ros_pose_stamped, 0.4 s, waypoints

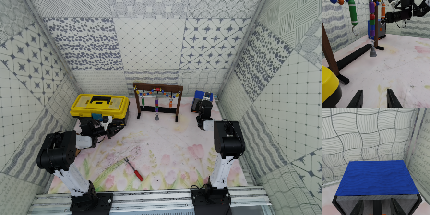R 550 -365 161, 93 -29 -22, -30 -95 -1, 34. L 378 193 140, 39 -92 -9, -92 -39 1, 31. Camera -97 -28 876, 64 -4 -77, -4 -100 2
right_pose: {position: {x: 0.5501, y: -0.3650, z: 0.1613}, orientation: {x: 0.770, y: -0.122, z: 0.619, w: 0.091}}
right_gripper: {position: 0.0338}
left_pose: {position: {x: 0.3778, y: 0.1926, z: 0.1395}, orientation: {x: 0.616, y: -0.406, z: 0.561, w: 0.375}}
left_gripper: {position: 0.0311}

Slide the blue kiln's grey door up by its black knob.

right_pose: {position: {x: 0.5530, y: -0.3666, z: 0.1406}, orientation: {x: 0.784, y: -0.118, z: 0.603, w: 0.092}}
right_gripper: {position: 0.0334}
left_gripper: {position: 0.0315}
